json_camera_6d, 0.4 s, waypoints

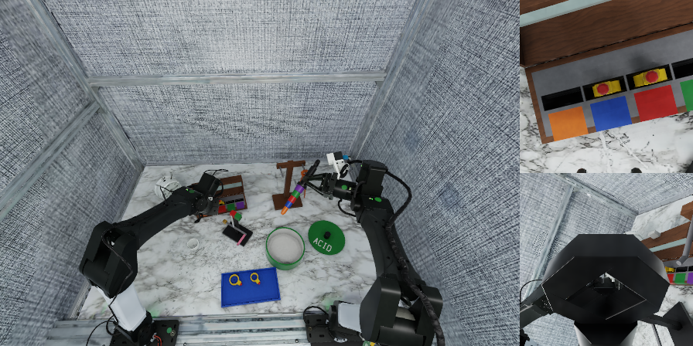R 151 24 675, -89 -23 39, 32 31 90, 20. L -211 143 868, -7 24 97, 100 6 6, 26. Camera 846, -1 -66 -76
{"right": {"position": [0.151, 0.024, 0.675], "rotation": [0.328, -0.923, 0.200, 0.318, 0.307, 0.897], "gripper": 0.020}, "left": {"position": [-0.211, 0.143, 0.868], "rotation": [0.046, -0.970, 0.239, 0.997, 0.061, 0.056], "gripper": 0.026}}

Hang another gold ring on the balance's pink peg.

{"right": {"position": [0.151, 0.024, 0.675], "rotation": [0.328, -0.923, 0.200, 0.318, 0.307, 0.897], "gripper": 0.000}, "left": {"position": [-0.177, 0.185, 0.775], "rotation": [0.665, -0.699, 0.265, 0.745, 0.595, -0.301], "gripper": 0.026}}
